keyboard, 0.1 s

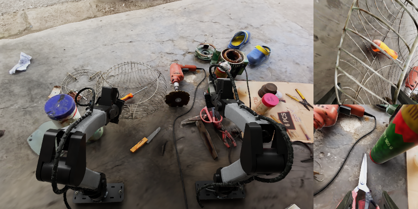R 290 736 564, 6 68 73, 97 -22 13, 42. L -173 771 499, 5 81 59, 29 -58 77, 70. Camera 861, 2 82 57, 100 -2 0

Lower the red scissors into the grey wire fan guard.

R> f1 L> x41
